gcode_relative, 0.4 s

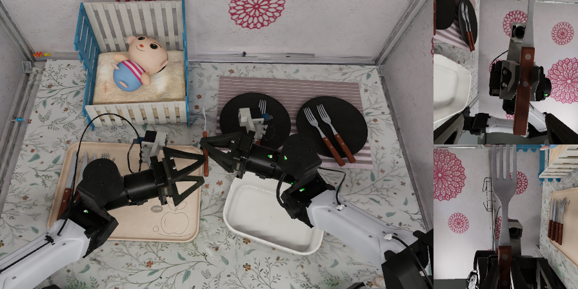R 314 1 252, 32 95 0, -1 0 -100, 13. L 262 19 234, 31 -95 -6, 7 -4 100, 91. Camera 5 0 858, 45 -3 -89, -1 -100 3

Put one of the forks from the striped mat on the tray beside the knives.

T1 G91 G1 X-0.9 Y0.0 Z2.3 A0.3 B-0.5 C0.0 S0.0
T2 G91 G1 X0.4 Y0.4 Z-0.7 A0.0 B0.0 C-0.1 S91.6
